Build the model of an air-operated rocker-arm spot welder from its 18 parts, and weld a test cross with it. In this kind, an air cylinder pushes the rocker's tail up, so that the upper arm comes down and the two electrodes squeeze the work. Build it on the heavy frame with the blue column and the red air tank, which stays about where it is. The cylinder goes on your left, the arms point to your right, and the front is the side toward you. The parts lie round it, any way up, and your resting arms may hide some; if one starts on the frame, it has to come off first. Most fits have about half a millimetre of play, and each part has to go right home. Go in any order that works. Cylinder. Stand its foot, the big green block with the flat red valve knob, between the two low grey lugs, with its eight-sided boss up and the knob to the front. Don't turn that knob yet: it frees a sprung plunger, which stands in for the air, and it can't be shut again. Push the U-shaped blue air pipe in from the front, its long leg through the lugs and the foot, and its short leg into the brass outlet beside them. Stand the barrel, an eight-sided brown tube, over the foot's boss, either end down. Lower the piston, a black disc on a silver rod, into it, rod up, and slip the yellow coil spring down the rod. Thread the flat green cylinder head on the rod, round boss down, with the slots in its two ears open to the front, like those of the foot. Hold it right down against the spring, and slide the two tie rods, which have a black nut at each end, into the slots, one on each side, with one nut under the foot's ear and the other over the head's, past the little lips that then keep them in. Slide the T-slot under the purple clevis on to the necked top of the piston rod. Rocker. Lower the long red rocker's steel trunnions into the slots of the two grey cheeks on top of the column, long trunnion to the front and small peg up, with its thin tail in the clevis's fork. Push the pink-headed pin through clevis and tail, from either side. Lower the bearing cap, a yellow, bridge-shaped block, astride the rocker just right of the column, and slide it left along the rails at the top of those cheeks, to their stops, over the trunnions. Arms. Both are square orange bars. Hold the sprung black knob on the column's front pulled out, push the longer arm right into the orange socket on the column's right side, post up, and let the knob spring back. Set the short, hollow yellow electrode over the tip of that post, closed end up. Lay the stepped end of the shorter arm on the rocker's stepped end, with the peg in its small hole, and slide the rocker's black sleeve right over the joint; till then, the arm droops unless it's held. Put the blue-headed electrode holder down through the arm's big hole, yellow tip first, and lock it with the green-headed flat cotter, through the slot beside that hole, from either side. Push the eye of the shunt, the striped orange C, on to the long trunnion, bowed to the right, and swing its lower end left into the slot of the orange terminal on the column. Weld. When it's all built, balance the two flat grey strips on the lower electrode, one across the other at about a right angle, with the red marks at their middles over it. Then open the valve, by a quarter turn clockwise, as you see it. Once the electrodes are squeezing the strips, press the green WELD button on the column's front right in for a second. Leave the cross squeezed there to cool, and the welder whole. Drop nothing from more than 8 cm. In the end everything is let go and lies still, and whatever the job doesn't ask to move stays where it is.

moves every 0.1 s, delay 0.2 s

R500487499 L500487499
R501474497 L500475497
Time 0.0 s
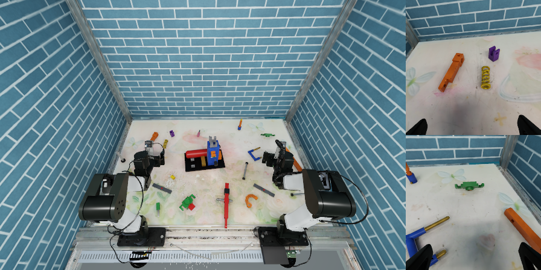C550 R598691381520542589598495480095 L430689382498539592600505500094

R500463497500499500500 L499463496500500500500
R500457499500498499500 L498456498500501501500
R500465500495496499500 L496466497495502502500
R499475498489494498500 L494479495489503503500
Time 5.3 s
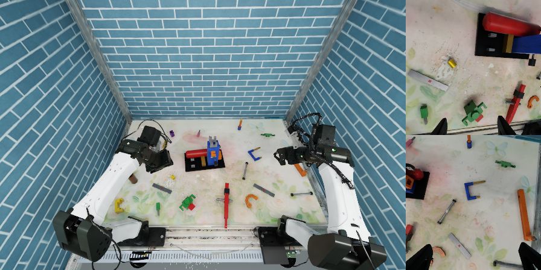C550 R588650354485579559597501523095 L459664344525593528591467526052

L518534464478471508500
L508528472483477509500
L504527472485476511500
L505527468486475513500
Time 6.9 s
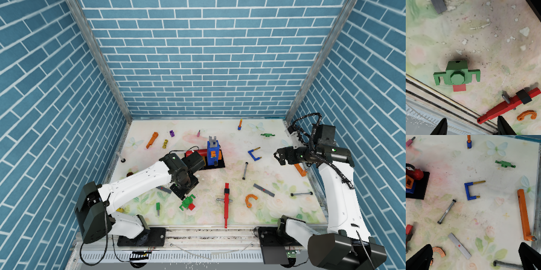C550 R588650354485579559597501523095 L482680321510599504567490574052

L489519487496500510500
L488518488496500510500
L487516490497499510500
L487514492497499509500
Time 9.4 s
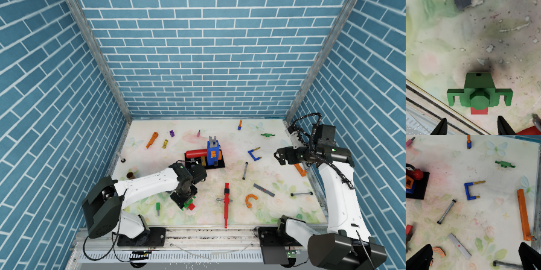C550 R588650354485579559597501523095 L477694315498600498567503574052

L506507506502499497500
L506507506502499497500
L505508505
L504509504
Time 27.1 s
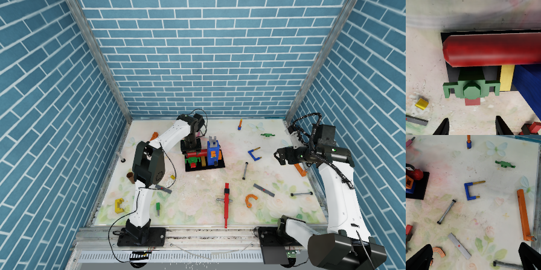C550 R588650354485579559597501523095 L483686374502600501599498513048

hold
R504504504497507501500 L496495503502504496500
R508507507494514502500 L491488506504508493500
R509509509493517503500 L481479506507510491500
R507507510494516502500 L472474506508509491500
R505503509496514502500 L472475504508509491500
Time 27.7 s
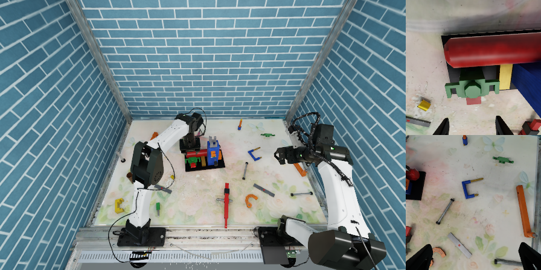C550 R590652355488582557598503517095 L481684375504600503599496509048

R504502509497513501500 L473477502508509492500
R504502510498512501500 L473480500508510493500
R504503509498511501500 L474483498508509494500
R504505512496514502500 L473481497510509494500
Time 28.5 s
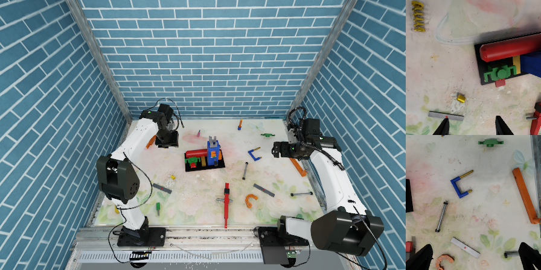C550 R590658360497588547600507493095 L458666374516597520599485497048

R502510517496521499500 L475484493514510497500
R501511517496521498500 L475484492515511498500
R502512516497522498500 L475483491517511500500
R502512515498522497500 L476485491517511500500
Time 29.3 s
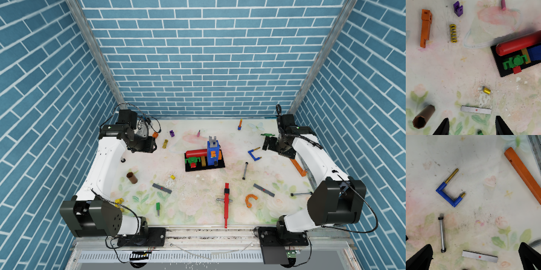C550 R587670369513593533591502458095 L436652361518587546598490481048

R499514515502523492500 L480495485514504505500
R498513514502522492500 L481499486511501504500
R496516515503524491500 L490499495508502502500
R495519516505526489500 L497500506506504500500
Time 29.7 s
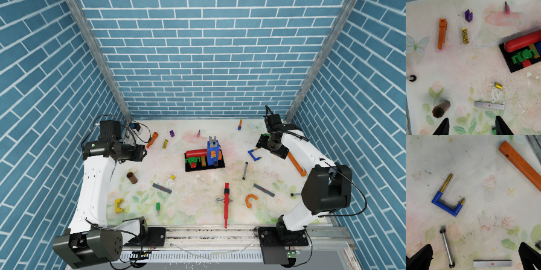C550 R585676373522593529583498445095 L428649353514582555598498479048

R491522517508528487500 L502504512503505499500
R489524516510528486500 L502505513502504498500
R489523515513528485500 L502505513502503498500
R489521515516527484500 L502505513502502498500
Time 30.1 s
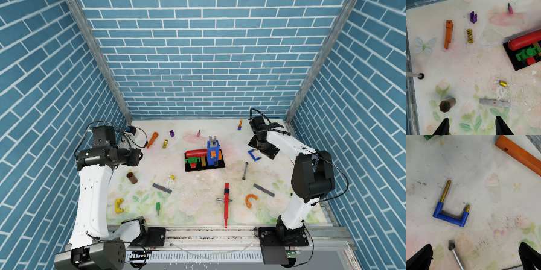C550 R579684378535590525570493429095 L426648350512580558598501479048

R489519512518524484500 L501504511502502498500
R490515509518521485500 L501501508
R494510506516517486500 L500499505
R497506505512512488500 L501499502
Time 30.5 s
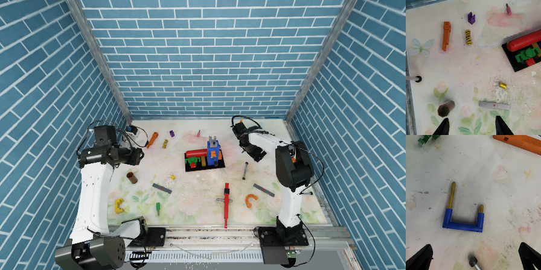C550 R571694383550583526553495415095 L427649352514580559597500477048

R499504502508508490500
R501504499504505491500
R501503497502503491500
R502503496501502491500
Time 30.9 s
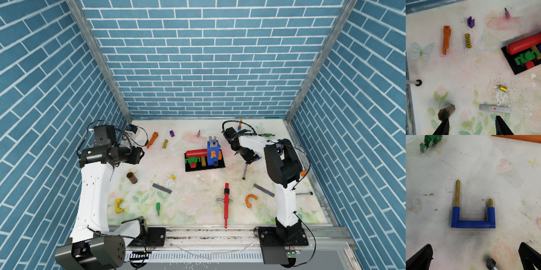C550 R567698385557576529543502410095 L427649353515579560597500476048

R502503496500501492500
R502503496500501492500
R502503496500501492500
R502502496500501492500
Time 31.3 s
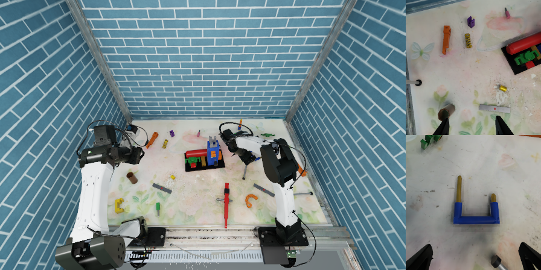C550 R565700385559575530543502410095 L427649353515579560597500476048

R504500496499501492500
R507498497499501492500
R508497496499501492500
R509497495499500492500
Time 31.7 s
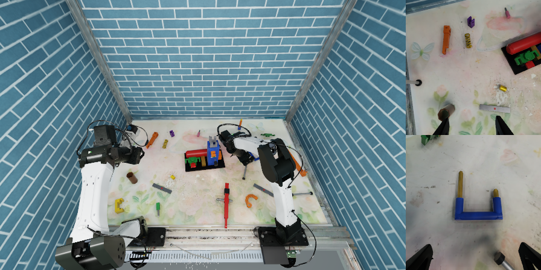C550 R563702385559575530543503410095 L427649353515579560597500476048

R509497494498500492500
R508498494498500493500
R507499494498500495500
R504500496498500497500
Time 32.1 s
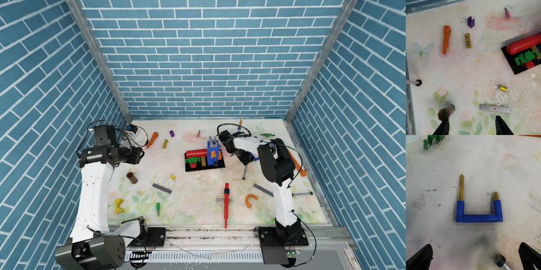C550 R564701385561573531542502409095 L427649353515579560597500476048

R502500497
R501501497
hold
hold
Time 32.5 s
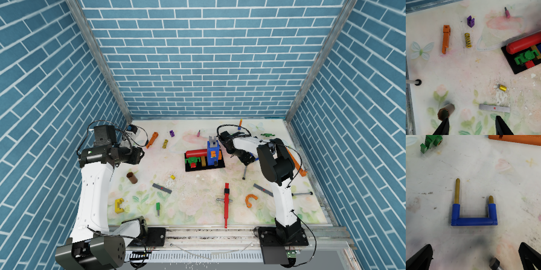C550 R565700384564571529542500409095 L427649353515579560597500476048

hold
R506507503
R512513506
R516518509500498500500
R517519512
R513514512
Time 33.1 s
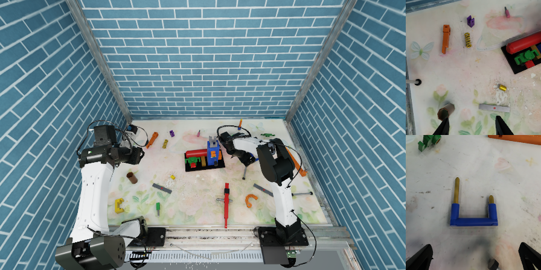C550 R567703384564571529543498410095 L427649353515579560597500476048

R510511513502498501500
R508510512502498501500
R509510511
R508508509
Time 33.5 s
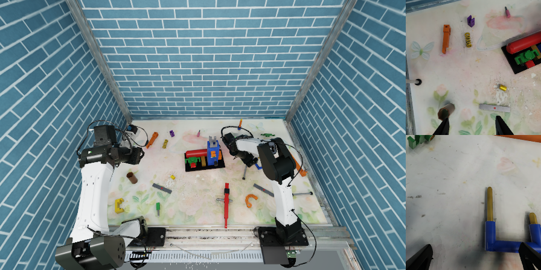C550 R570707386564571529543498410095 L427649353515579560597500476048

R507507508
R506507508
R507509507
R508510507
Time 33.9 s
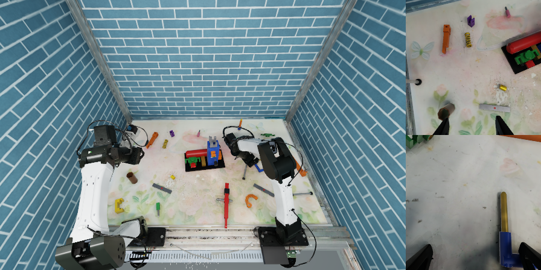C550 R572708387564571530544498410095 L427649353515579560597500477048

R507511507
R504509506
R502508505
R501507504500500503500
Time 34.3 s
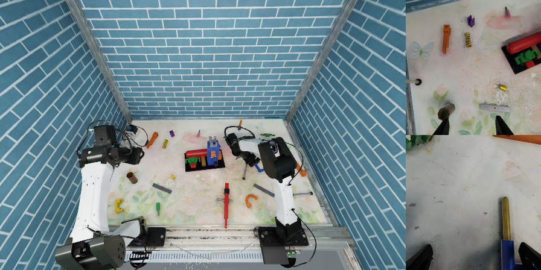C550 R574709388565570530544497410095 L427649353515579560597500477048

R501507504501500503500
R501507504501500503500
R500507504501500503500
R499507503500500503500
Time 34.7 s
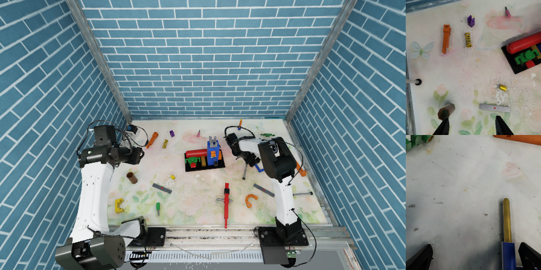C550 R575710388565570530545497411095 L427649353515579560597500477048

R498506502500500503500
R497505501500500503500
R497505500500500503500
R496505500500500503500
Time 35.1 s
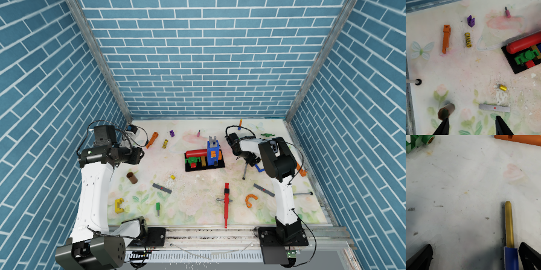C550 R576710389565569531545498411095 L427649353515579560597500477048

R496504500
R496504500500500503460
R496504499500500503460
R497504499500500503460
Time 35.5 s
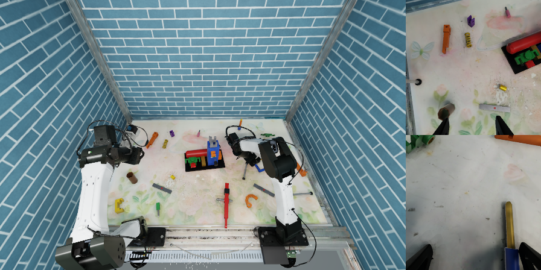C550 R576710389565569531545498411085 L427649353515579560597500477048

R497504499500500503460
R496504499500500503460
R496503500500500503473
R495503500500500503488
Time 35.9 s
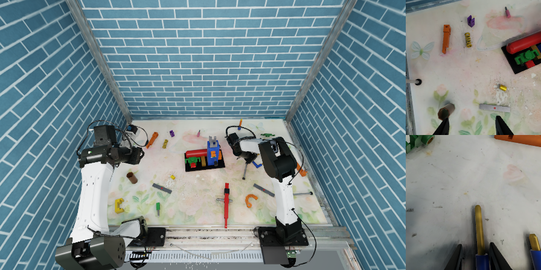C550 R576710389565569531545497411020 L427649353515579560597500477048

R496503500500500503489
R496503500500500503489
R497503500
R497503500
R496503500
R496503500
R496503500
R496503500
R496503500
R496503500
R497503500500500502540
R496503500500500502540
R498503498499500502540
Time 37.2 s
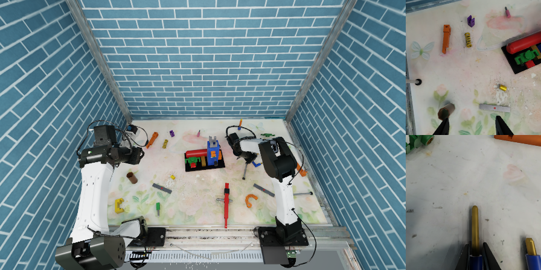C550 R576710389565569531544499410017 L427649353515579560597500477048

R501503492495500500540
R502503491495500500538
R502504489494500499520
R503504488494500499500
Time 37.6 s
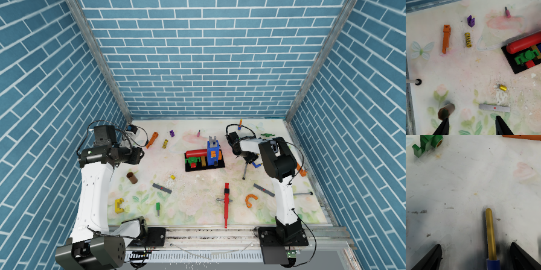C550 R574710392563569535545504411082 L427649353515579560597500477048

R503504488494501499500
R503504488494501499500
R503504489494501499500
R497497486494500499500
R490490483494500499500
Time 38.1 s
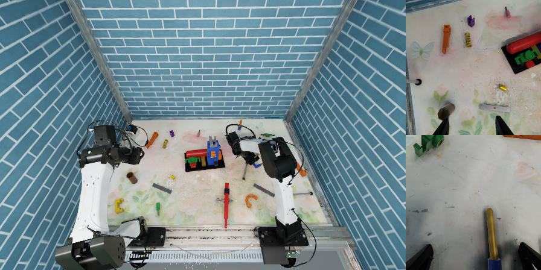C550 R574710392563570535545504411093 L427649353515579560597500477048

R486483482495501499500
R482477483497501499500
R481470486
R483464489
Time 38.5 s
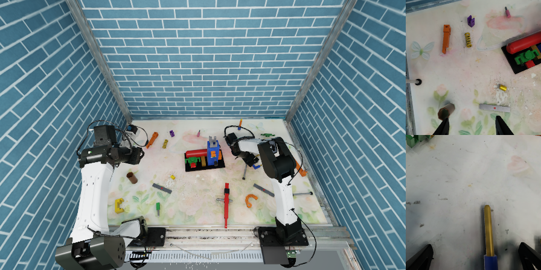C550 R572710388562572531544500410094 L427649353515579560597500477048

R490465496502500497500
R497467502504500497500
R502470505505500497500
R503470507506500497500
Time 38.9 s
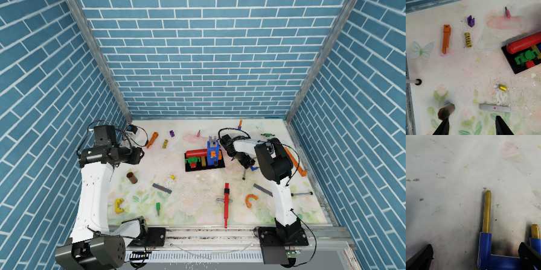C550 R566709383561574527544496411094 L427649353515579560597500477048

R503470508507500497500
R503470509507500497500
R502472509507500497500
R503478508506499496500
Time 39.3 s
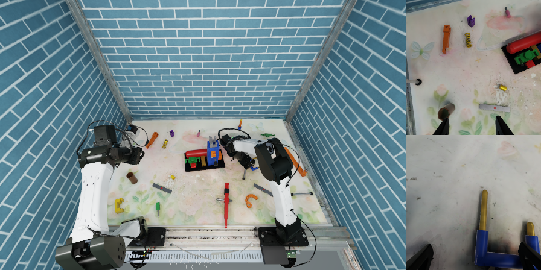C550 R566708383561575526544495410094 L427649353515579560597500477048

R504487505504499496500
R504496501501500496500
R502500500
hold
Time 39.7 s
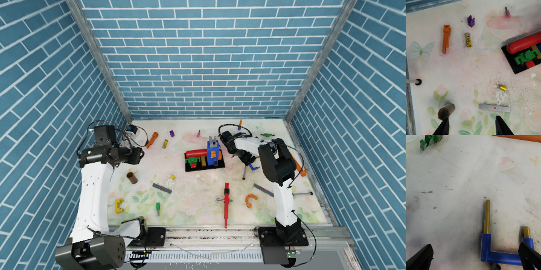C550 R566702385562572530544500410094 L427649353515579560597500477048

R499502501
R499503501
R499504500
R499505499
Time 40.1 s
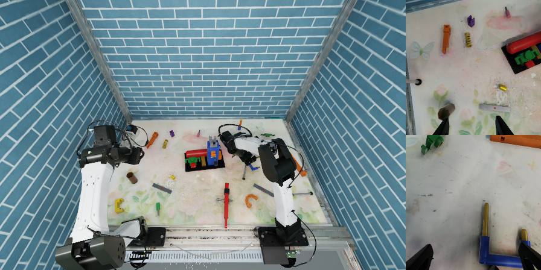C550 R567701385564571531544499410094 L427649353515579560597500477048

R499505499
R499504499
R500504499
R500504499
R500504500
R500503500
hold
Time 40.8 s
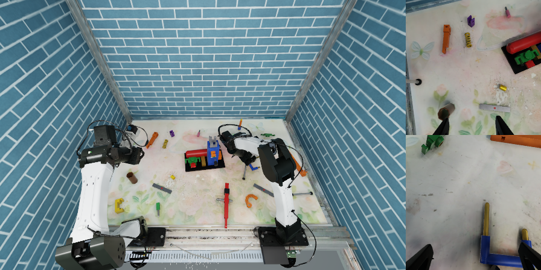C550 R566701385564571530544499410094 L427649353515579560597500477048

hold
hold
R499501494500502501500
R498501487500504502500
R495502481500505501500
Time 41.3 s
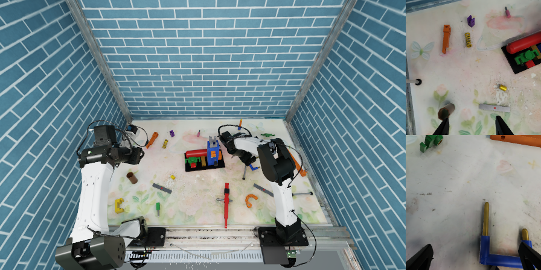C550 R566702385564571530544499410094 L427649353515579560597500477048

R494503475499505501500
R494503472498505501500
R496502472498505501500
R497500476497503501500
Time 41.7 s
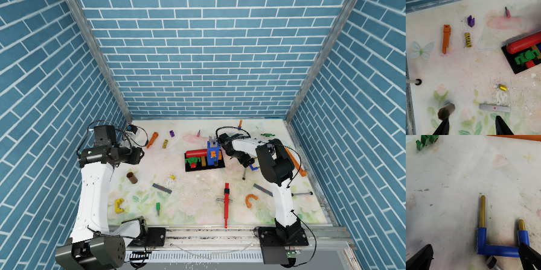C550 R564702382564571529540501409094 L427649353515579560597500477048

R495500475497502500500
R493499474496501500500
R492498472495500500500
R491498472494499499500
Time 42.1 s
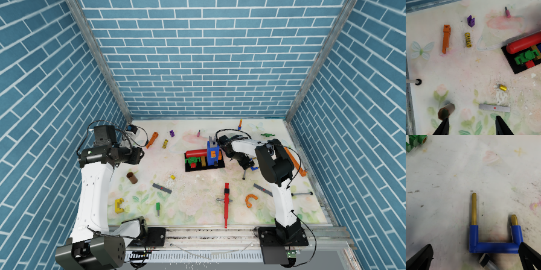C550 R565703379565571527534504406094 L427649353515579560597500477048

R489498472494497499500
R486498472494496499500
R484498473494495499500
R482498475495494499500
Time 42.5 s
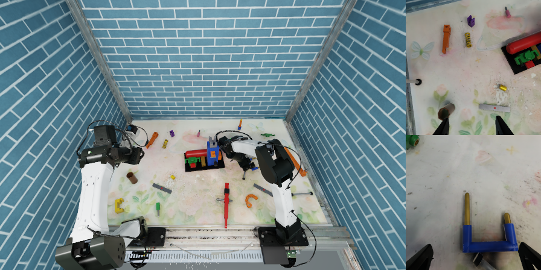C550 R566703377566571525531504405094 L427649353515579560597500477048

R482498478496494499500
R482498480496494499500
R483498482496494499500
R484498483496494500500
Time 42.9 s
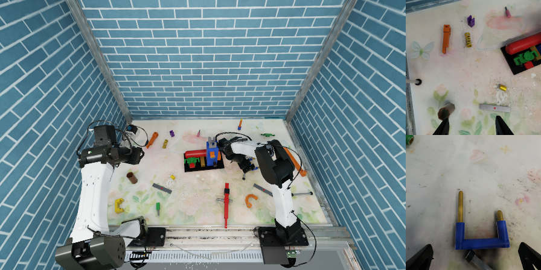C550 R565703374567570524531503405094 L427649353515579560597500477048

R485498484496494500500
R485498484496494500500
R486498487497494500500
R489499491498496500500
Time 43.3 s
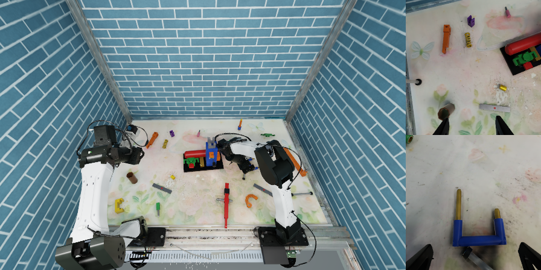C550 R564703373567570524532501405094 L427649353515579560597500477048

R493499495
R497499498
hold
hold
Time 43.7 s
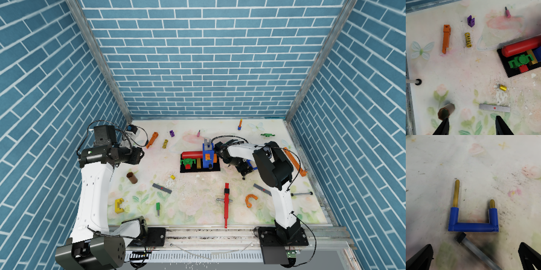C550 R561703370567570525536499407094 L427649353515579560597500477048

hold
R504503503
R508507506
R511511508501501501500
R514513510
R517514511
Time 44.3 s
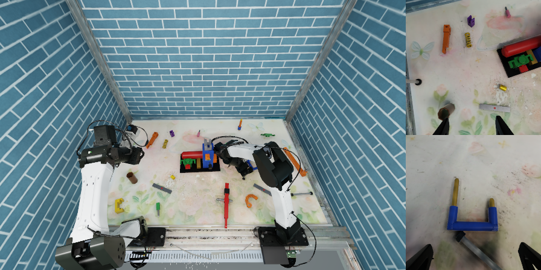C550 R561703370566571525537499407094 L427649353515579560597500477048

R521514512500503500500
R523514512500504500500
R521512511500504500500
R523512510500504499500
